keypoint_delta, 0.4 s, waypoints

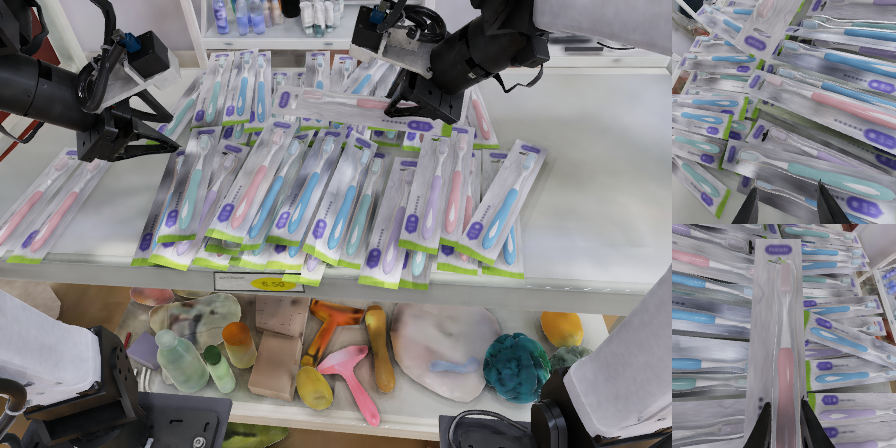R 57 306 503, -57 68 46, 24 -40 88, 18. L -224 303 459, 59 68 43, 24 36 -90, 39. Camera 417, -4 72 69, 100 5 0

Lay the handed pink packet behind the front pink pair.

R473513494491500479477504471 L522504510519489478534481487
